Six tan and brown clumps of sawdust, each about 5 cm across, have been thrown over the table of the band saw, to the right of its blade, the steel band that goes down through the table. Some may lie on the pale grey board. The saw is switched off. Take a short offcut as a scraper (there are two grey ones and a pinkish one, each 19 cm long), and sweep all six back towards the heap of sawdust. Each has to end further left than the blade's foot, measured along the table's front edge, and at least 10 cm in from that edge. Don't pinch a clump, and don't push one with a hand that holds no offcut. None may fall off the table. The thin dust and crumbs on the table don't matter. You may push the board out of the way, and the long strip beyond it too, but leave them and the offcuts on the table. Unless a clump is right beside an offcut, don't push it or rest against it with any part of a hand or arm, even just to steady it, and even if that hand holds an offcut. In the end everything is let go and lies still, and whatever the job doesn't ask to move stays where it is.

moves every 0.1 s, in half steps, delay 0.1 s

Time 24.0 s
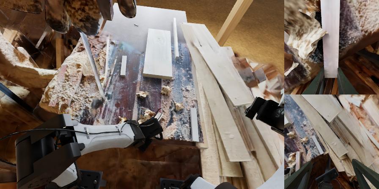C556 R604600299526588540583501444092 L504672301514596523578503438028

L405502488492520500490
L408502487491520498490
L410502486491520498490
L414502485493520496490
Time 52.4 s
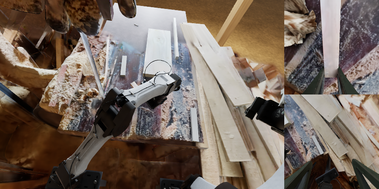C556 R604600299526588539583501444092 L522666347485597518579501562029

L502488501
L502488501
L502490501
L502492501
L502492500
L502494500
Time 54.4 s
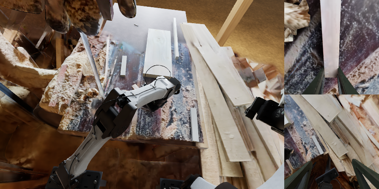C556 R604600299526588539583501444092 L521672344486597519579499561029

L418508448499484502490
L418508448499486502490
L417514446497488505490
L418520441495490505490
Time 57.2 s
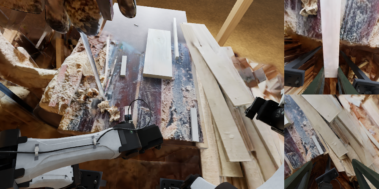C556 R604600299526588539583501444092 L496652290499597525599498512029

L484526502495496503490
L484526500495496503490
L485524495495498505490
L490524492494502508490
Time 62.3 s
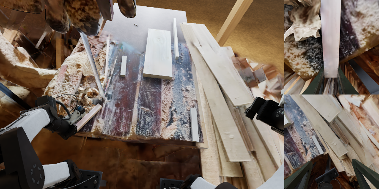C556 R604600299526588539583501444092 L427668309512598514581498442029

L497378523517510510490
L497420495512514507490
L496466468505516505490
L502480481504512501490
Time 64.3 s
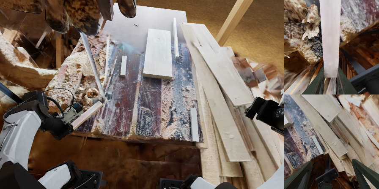C556 R604600299526588539583501444092 L428656307514597519576501436029

L499496504
L497496505
L497496503
hold
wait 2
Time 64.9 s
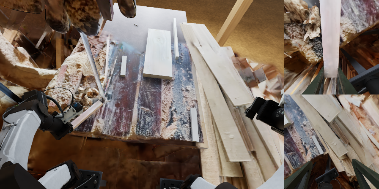C556 R604600299526588539583501444092 L427656307514597520576502436029

L502542491495496503490
L506582482491494506490
L510604471486494503490
L513606458480494501490
L507582468484496502490
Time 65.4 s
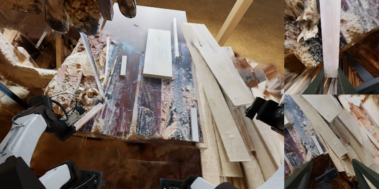C556 R604600299526588539583501444092 L428668307512597520577504437029

L507566470488498501490
L501534487496502499490
L495510503502508500490
L484504520500524500490
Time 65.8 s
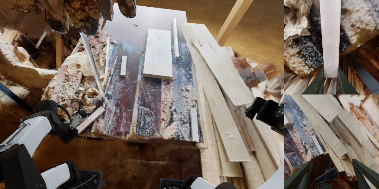C556 R604600299526588539583501444092 L428672307512597519577503436029

L473502533498540499490
L466502547498546499490
L465502553500548500490
L468504555500548498490
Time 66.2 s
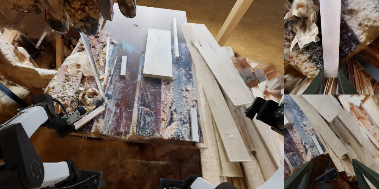C556 R604600299526588539583501444092 L422671315515598516563503423029

L470504554500548498490
L477506559500548498490
L486506561500550498490
L490508560500544498490
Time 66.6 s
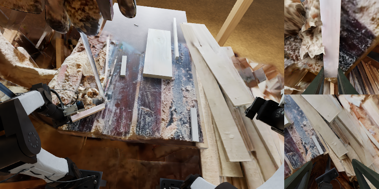C556 R604600299526588539583501444092 L417670327518598511542503409029

L491510558498540499490
L498510533498526499490
L501512514498514499490
L504506499500506498490
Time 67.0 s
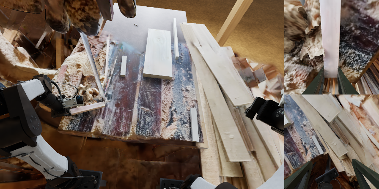C556 R604600299526588539583501444092 L415670334519598510531504405029

L504500499500504500490
L508468490498496499490
L512434481498488499490
L539424472496474501490
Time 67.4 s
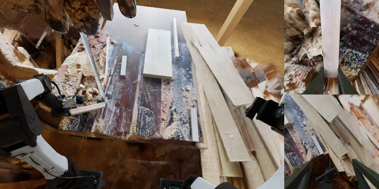C556 R604600299526588539583501444092 L417665331521598507533499406029

L564426468493460506490
L605460473495448505490
L628492476497438505490
L641514471496432501490
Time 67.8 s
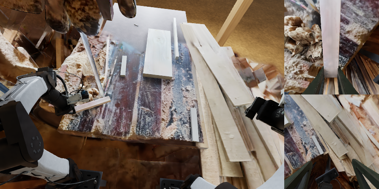C556 R604600299526588539583501444092 L436655329517598513548504412029

L639516469496428499490
L636514468496426499490
L633512470496426499490
L636502484499432496490
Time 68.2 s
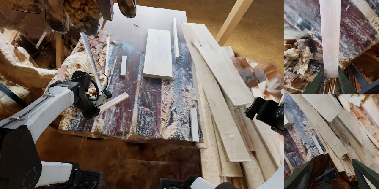C556 R604600299526588539583501444092 L463655326515597518567503426029

L635490499503438493490
L605486500501450496490
L579486504500462498490
L530508497497474505490
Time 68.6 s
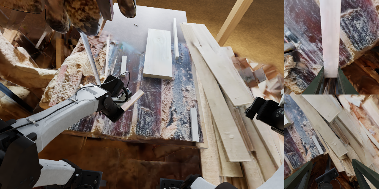C556 R604600299526588539583501444092 L483652324517596520578499438029

L500528492496484509490
L486530503496492509490
L488528511498496509490
L490526509498498509490
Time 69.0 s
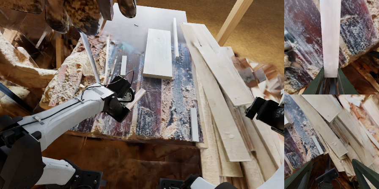C556 R604600299526588539583501444092 L484654324516597518580498441029

L492520508499498506490
L491514506501498506490
L492512508501498506490
L491512506501498506490
L491512506501498506490
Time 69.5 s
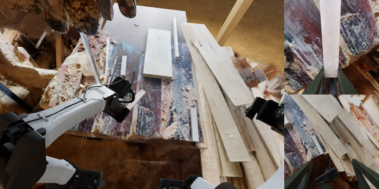C556 R604600299526588539583501444092 L484654324515597518580498441029

L491510506501498506490
L490510502
L492508502
L494506499
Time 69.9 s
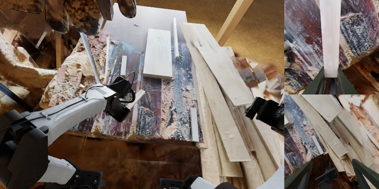C556 R604600299526588539583501444092 L483655325513597519581501441029

L495506497
L495504497
L497504497
L497504497
L497504497
L499504496
L499502496
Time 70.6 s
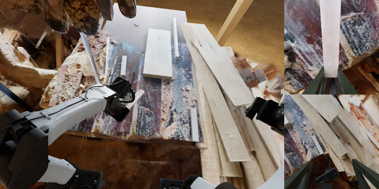C556 R604600299526588539583501444092 L483655325513597519581501441029

hold
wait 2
L503538497
L503578497498500500490
L502590489495500503490
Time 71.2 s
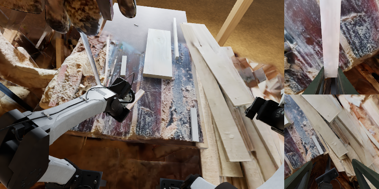C556 R604600299526588539583501444092 L483663326513597520581501441029

L499582486491502504490
L501548496
L500528502500500500490
L502512501
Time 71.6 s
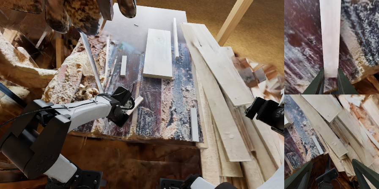C556 R604600299526588539583501444092 L482672325512598518581501441029

L502504500
hold
hold
hold
L502500501502500500529
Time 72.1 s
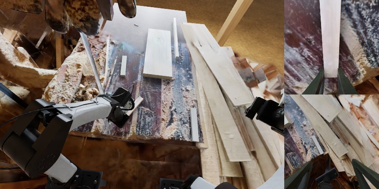C556 R604600299526588539583501444092 L482672325512598518581501441031

L502500501500500500529
L502500500500500500524
hold
hold
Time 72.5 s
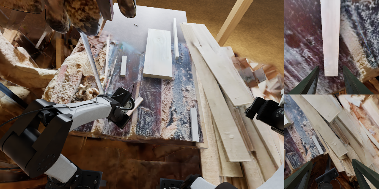C556 R604600299526588539583501444092 L483672325512598518581501441057

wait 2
L506452507503500497500
L514404515507500494500
L520362514512500491500
L526336516520498487500
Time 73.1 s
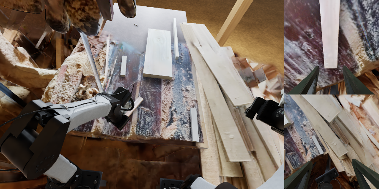C556 R604600299526588539583501444092 L481665323509599514581501441057

L520348497518498488500
L517370486514500490500
L508414484507500494500
L503446487503500497500
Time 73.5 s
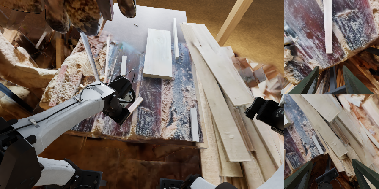C556 R604600299526588539583501444092 L482646320511598517581501441057

L501468496
L504474501505498497500
L510472506509500494500
L508472506509500496500
